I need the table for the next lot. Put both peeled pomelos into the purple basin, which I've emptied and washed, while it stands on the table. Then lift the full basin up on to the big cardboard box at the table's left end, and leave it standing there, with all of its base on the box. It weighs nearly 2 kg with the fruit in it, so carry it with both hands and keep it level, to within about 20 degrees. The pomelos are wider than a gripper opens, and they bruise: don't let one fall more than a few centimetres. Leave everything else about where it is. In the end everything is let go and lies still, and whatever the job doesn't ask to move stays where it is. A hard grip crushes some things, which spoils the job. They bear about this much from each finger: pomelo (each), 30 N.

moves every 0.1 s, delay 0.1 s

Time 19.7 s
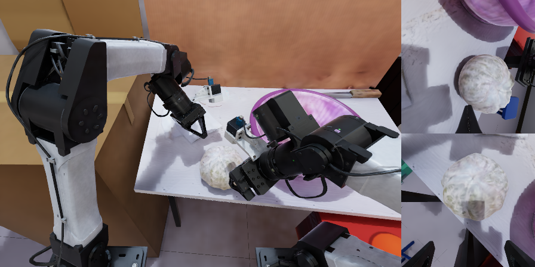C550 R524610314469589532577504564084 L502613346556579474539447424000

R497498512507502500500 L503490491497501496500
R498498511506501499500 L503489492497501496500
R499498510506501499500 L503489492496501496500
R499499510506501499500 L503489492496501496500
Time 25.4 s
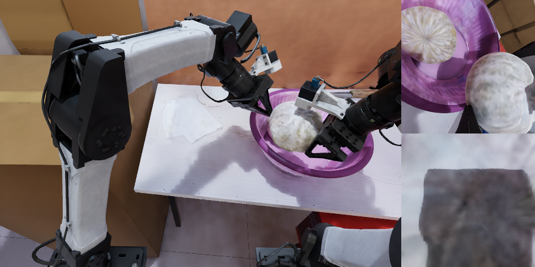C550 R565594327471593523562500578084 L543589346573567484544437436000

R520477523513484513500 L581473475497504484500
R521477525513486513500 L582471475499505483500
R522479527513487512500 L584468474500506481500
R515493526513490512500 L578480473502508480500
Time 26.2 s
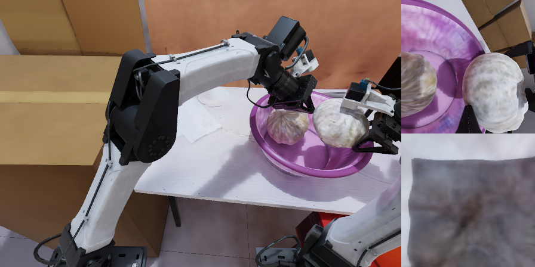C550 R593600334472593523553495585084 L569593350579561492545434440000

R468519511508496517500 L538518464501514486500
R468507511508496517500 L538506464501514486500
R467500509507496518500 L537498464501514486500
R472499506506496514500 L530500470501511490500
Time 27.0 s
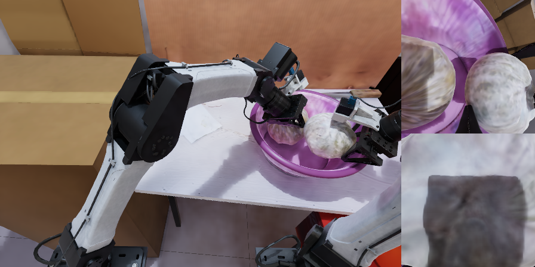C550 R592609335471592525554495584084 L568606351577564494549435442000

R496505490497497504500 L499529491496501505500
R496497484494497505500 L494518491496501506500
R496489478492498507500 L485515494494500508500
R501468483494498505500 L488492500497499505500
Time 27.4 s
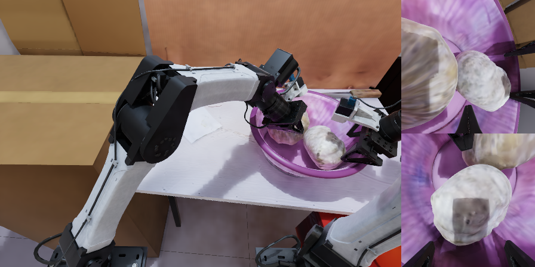C550 R592609334470592524552495585084 L568610348574567490551435444000

R507450492498499502500 L495465505501499501500
R504460495 L500463509503500498500
R496480491497499505500 L500473509504500498500
R490500485493499508500 L496493504
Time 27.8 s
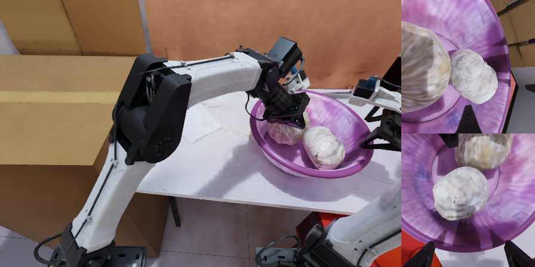C550 R596596335474593527551490585084 L567602348573568489552435445000

R491503487494500508500 L495502502
R493503490495500506500 L497500503
R495503491496500506500 L499499505
R495502493497500505500 L499499505
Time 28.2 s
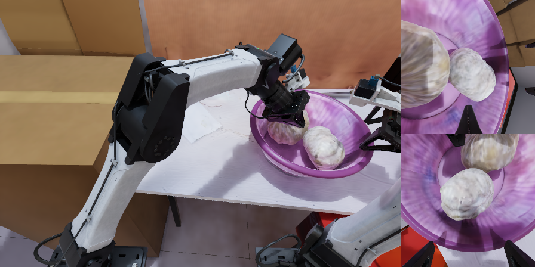C550 R595595333471593524552494586084 L566602348572569489553435445000

R496501496498500504500 L500499504
R497500499 L500499503
R498499500 L501499502
R499499501 L501499502
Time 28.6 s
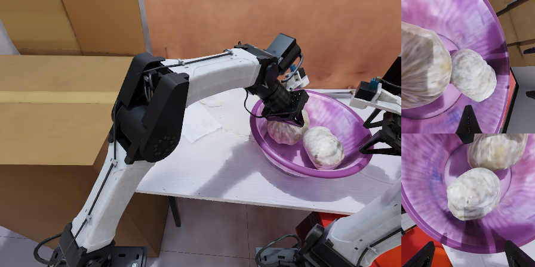C550 R594596331468592521552499586084 L566602348572568489553435445000

R500498502
R500499502
R501499502
hold
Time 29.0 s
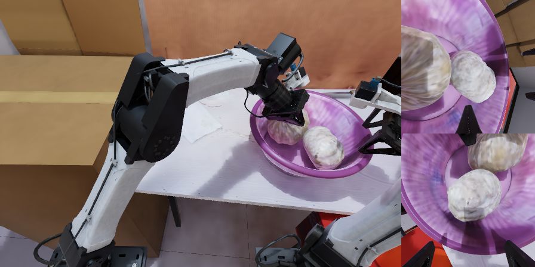C550 R593596331467592521552499586084 L566602349573568490553436444000

hold
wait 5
R502499504500503502500 L497496503501496499514
R504498508500506505500 L494493506503493499507
R508496515500514511494 L487488511506483499511
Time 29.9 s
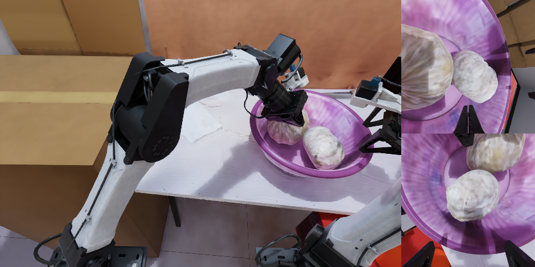C550 R594596332467592522552498585084 L565603349572569491554436444006

R510495519499521517494 L483482517509475499506
R515494526500530524492 L474480519511465499519
R519493531500537529495 L470478521513458499514
R522494533501542533493 L465481518514452500522
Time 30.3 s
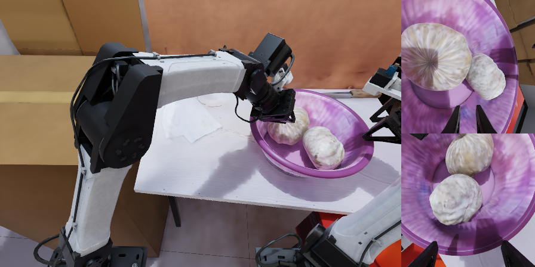C550 R601595339459586531568506573075 L556600351569571513568442454024

R523494535501545535495 L464484514515449500515
R523497534501545536493 L463488510515450500520
R525499535501544535495 L460491509515451501513
R526503534501539531495 L461495509513456501514
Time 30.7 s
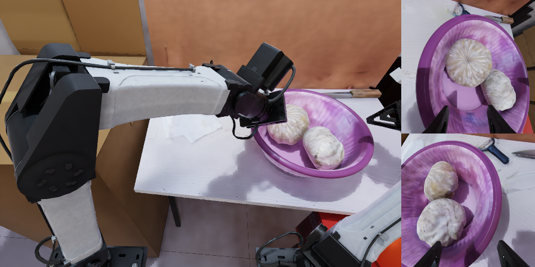C550 R609596347452572551587532538066 L543596350553569550584450479051

R526507532502534527500 L463498507512461500508
R519513525501524520500 L471507506509472500500
R513517519501516515500 L478513504506480500500
R506515511500509509500 L488513503503488500500
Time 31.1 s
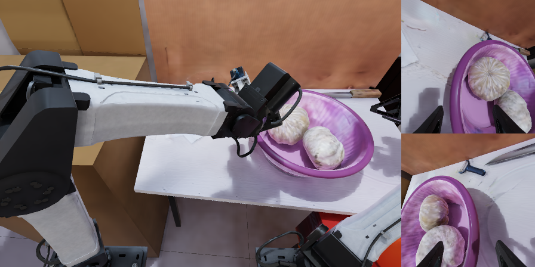C550 R616599355455561565584553510063 L533597351532564570588453502062

R501512505500504505500 L495511501501494500500
R499507502 L500506500501497500500
R499505502 L501505499
R498505501 L501504499
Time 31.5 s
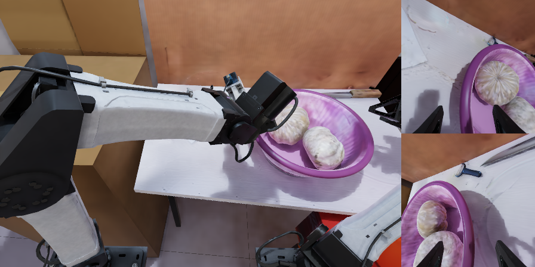C550 R617601356455559567582556505063 L531599351528563572588453506062

R498505501 L501505499
R498505501 L501505499
R498505501 L501505499
R498504501 L501505499
R499502501 L500505500
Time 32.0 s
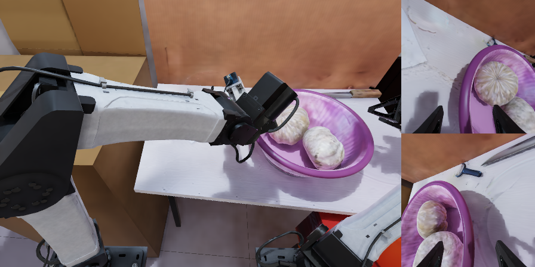C550 R617602356455559567582557505063 L531598351528562573588453506062

L500506500
L500506500
L501506500
L501506500
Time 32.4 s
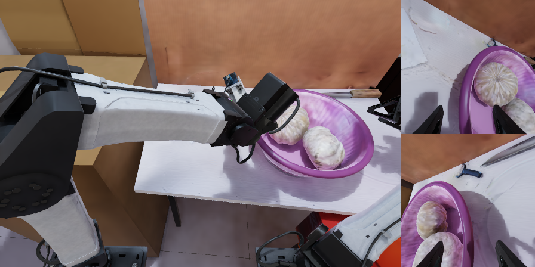C550 R617602356455558568582558505063 L531598351527562574588453507062

L501504500
hold
hold
hold
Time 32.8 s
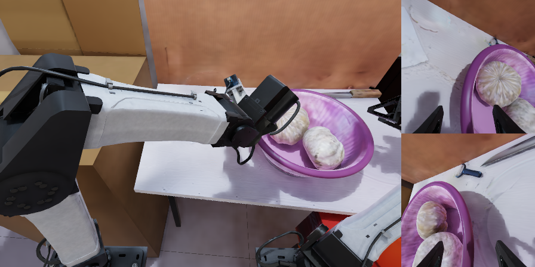C550 R617602356455558568582558505063 L531600351527562573588454507062

R493512504501501499500 L509511505500500499500
R487523509501501497500 L517522510501500498500
R482529511502501496500 L522531513
R483520517504500493500 L524531515502500497500
R490507515505500492493 L518518511502500497495
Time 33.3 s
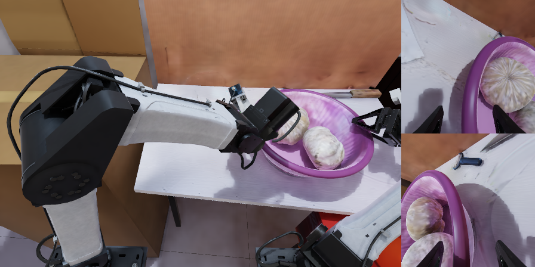C550 R610615356452558566578563502063 L534610353525564573589456508062

R495498510504500492493 L512506508502500497495
R502490506504501493460 L508496506502500497460
R501489504503500494460 L505498504501500499460
R506494504502500491460 L502500503500500500461
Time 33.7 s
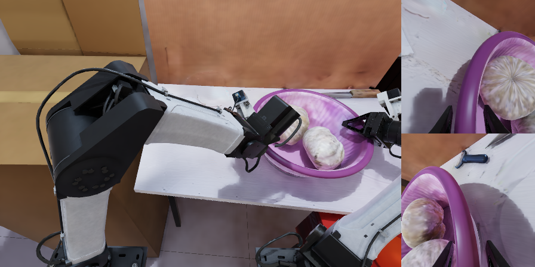C550 R606616359451555567577564503031 L537613355527562574587452509031

R508502503501499491477 L502504500500503503478
R508502502502498490479 L502504499500503504479
R508502502503497489480 L502504499500503504479
R507502502503497489481 L502504499500503504479
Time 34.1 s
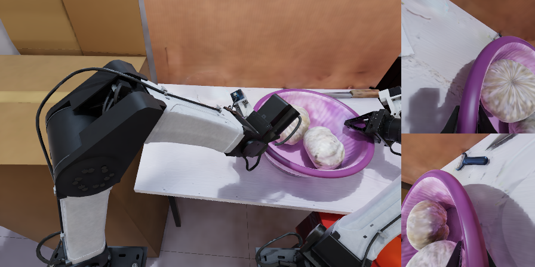C550 R606615359452556568576565500019 L537613355526562574586451510022

R507502502503497489490 L502503499500503503490
R507495505506496489490 L506493503503502500490
R507489507509496489490 L509482506505502497490
R506475511514495489490 L513460511510500491490
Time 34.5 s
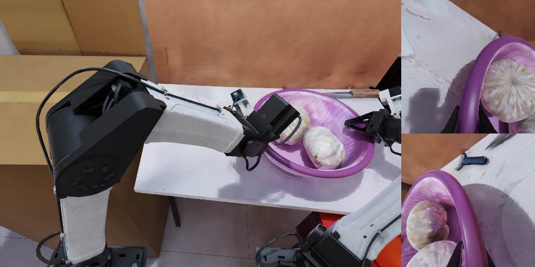C550 R606615359452556568576565499019 L537613355526561574587451510022

R505462515519494489490 L517439517514498485490
R503453515520494489490 L516430517515498484490
R501445515520494490490 L515421517515498484490
R495433515519494490490 L508411515514498484490
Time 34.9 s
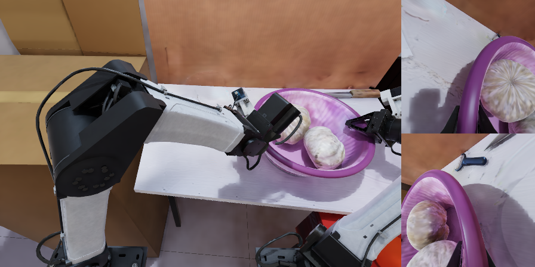C550 R607615358452556568575566499018 L538612356527561575587451509022

R489420514518494491490 L502400514514499485490
R475406513518494491490 L487389512514499486490
R462394512518495491490 L473379510514500486490
R447386514519495489490 L457373507515500486490
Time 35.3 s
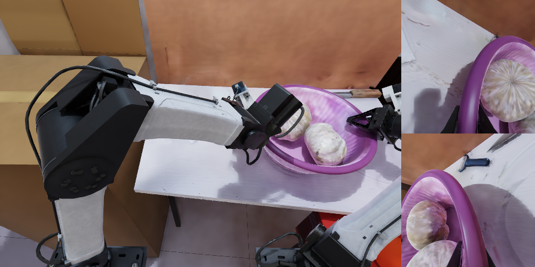C550 R605609358452556568575566498018 L536606356526562574588452509022

R438386514520494489490 L446373505515500487490
R431397514520494489490 L437385502515499487490
R428408512519493488490 L433398499514499488490
R427417513520494487490 L432409496514499488490
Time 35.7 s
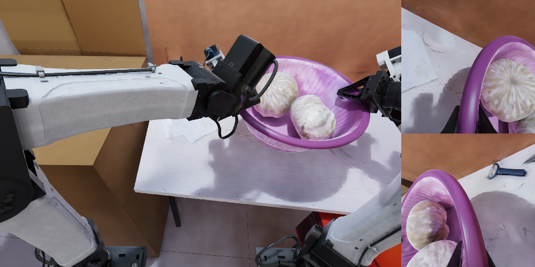C550 R586587361451554568575566501018 L517584357526560576587452509022

R427418514521494487490 L432413496515500488490
R426415516525494487490 L431416495517500489490
R427410517528495487490 L432416494519501490490
R426411519530495489490 L433416494521502492490
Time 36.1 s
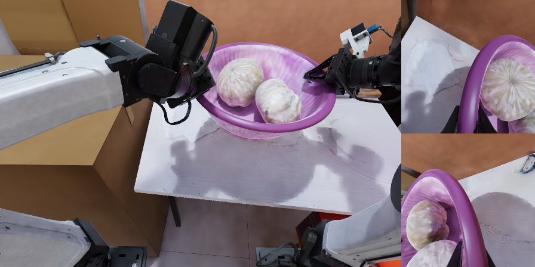C550 R561577363447557564575566504018 L492573355522562575586452514021

R426412520531496490490 L434416493523503493490
R425411521533497492490 L436418493525505495490
R425406522535497493490 L439417493528507496490
R425402522537498496490 L441420495529508499490
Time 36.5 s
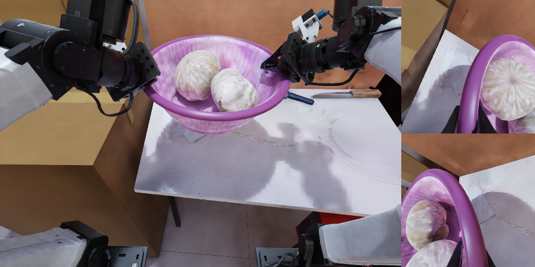C550 R533572364443558558575566507018 L466567352517564575586453521021

R424400524539497498490 L442422498530509503490
R421403525538497501490 L441427499529510507490
R419403524538496504490 L439430499528510510490
R418402522538497506490 L437432499527510512490
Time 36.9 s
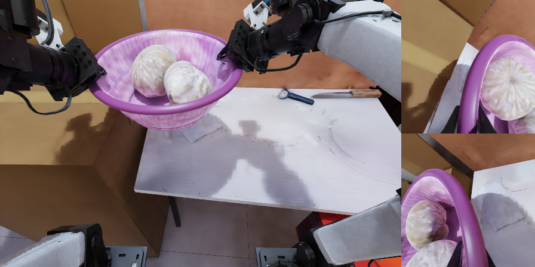C550 R507567366441560554576564511018 L440564350514564576583450526021

R420400521538497508490 L437434501527510515490
R421401520537498510490 L437438502526510516490
R422403519536498511490 L436442503524510517490
R422405517535499513490 L434446504523510517490
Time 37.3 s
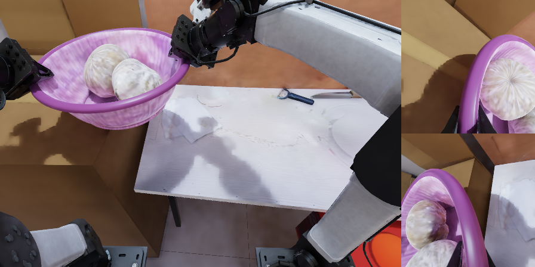C550 R479566367439560551576564515018 L413564347511564576581450531021

R422406516534500514490 L433449505523509517490
R427407514534500515490 L437454506522509517490
R432407513534501517490 L439456507522509518490
R443409512534501518490 L449462508521509518490
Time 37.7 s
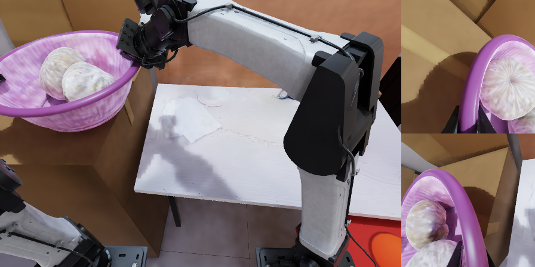C550 R452569368437560550575564519018 L387566346508563577580449532021

R451409512534501519490 L456466509520508517490
R464412512533500519490 L470468509519507517490
R473413513533500519490 L478466511520506518490
R483406512533500520490 L489459511520506518490
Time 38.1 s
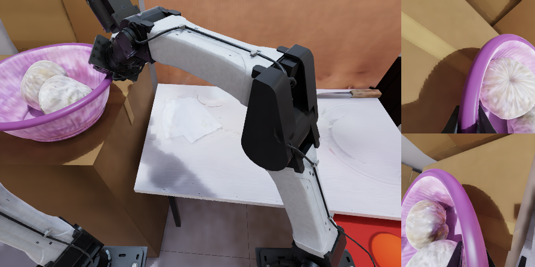C550 R438577368437560549575563519018 L373575346510563577579448532021

R489408511532500518490 L495461509518506517490
R492435509525499511490 L497471506513504513490
R495461506518499503490 L498483502508503509490
R499485503513498496490 L499494498503501506490
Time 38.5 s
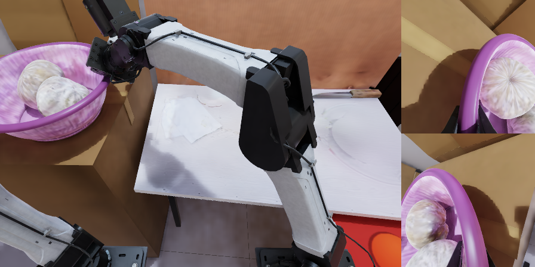C550 R436577369436558550574564521018 L371575346508561579580449531021

R502510500508498490490 L499504495499500503490
R502509500508498490538 L499504495499500503537
R502507500508498490538 L498503495499500504537
R501505501508498492529 L499503495499500503528
R500498504507500496500 L500500496
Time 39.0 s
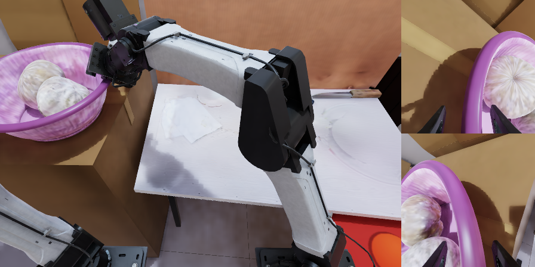C550 R437580368437561549577560524055 L371576346507563578583453530056

R500497504506501496500 L501497496502498498500
R501497504506502497500 L502496497502497497500
R501497504505502497500 L502496497502498497500
R507493497503502498500 L507490487501499496500
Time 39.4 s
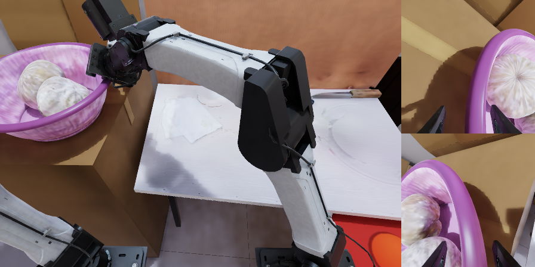C550 R437580368438560551578557527055 L370577346507563577583453530056

R515488490502502498500 L511485478500501495500
R524481480 L512476468500502495500
R531471472 L512464464502504497500
R531457471 L504458465503502501500
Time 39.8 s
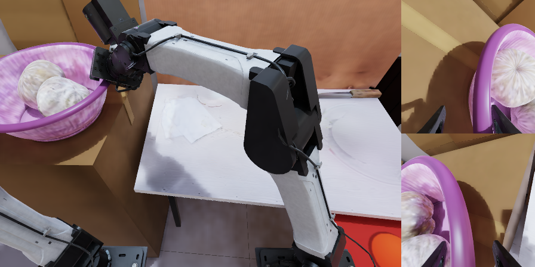C550 R440581366442562552580553526056 L370575339508564576580450533056

R534450473501500503500 L499458469504501503500
R526457484502501504500 L503472482503501501500
R516469491502501505500 L507485493503502499500
R510480497501501504500 L509495500502503497500
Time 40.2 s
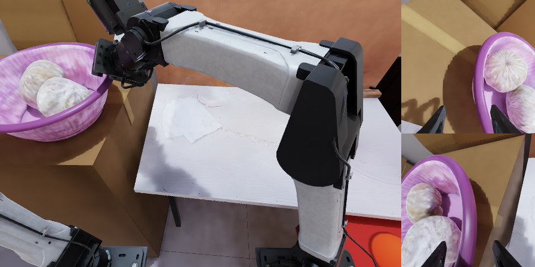C550 R447572359442562552580553527056 L367565329503563577582455534056

R507485498501501504500 L508495502502503497500
R506482499501501504500 L507495503503503497500
R505481499502501505500 L505494503503502498500
R505479500502501505500 L503494503503502499500
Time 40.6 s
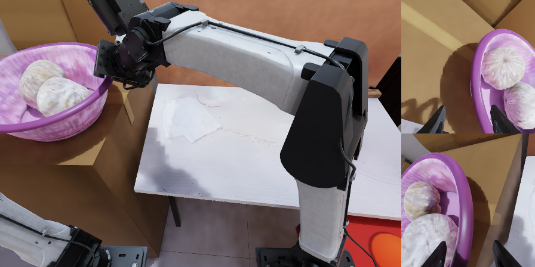C550 R448573358442563552581552527056 L369565329505563577582453533056

R504480500502500505500 L502494502
R502485500501500504500 L501496502
R499493501
R498498502
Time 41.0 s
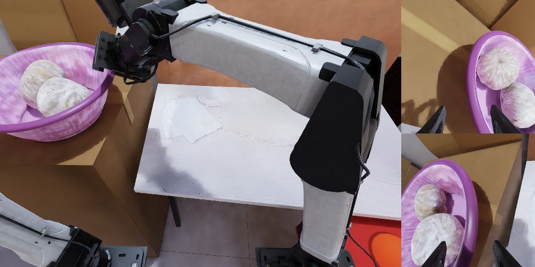C550 R449568357440560553580554528056 L370563329507561579582452531056

R498500502
R498500502
R498500502
R498500502
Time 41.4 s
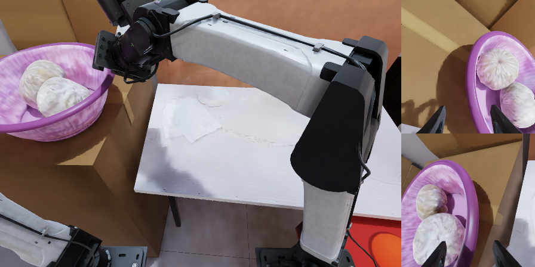C550 R449568357440560552579555528056 L370563329507561579582452530056

R498500502
R498500501
R498501501
R499504501
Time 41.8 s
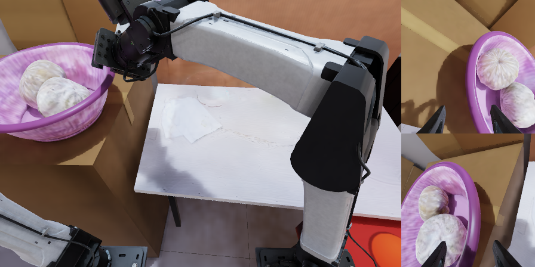C550 R449567358439559553578555528056 L370563329507561579582452530056

R499505501
R499505501
R499505501
R499504501
R499503500
